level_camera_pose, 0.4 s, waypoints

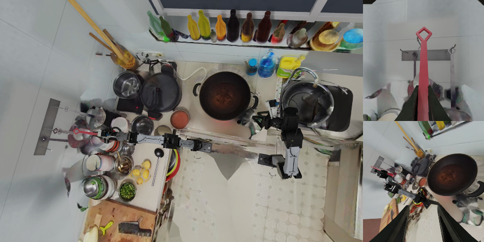R 125 1161 214, -81 40 44, 58 66 47, 55. L -840 1094 133, -89 -44 9, 10 1 99, 18. Camera 1622, -25 95 17, 97 25 0
R531790304419540544558566547055 L290773283411456509510501599018

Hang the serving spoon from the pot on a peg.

L287771281411455508509499600000
